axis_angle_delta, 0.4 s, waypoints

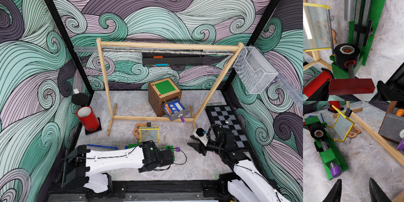R 213 -151 149, 46 78 -43, 86 -51 0, 40. L 133 113 142, 46 19 -87, -87 -12 -48, 73. Camera -128 68 888, 65 0 -76, -1 -100 0

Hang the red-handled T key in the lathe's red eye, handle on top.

right position: 0.0 -0.1 -0.1; rotation: 0.20 -0.37 -0.91 0.8; gripper: 4.0
left position: 0.2 -0.2 0.0; rotation: 0.06 -0.79 -0.61 0.3; gripper: 3.3
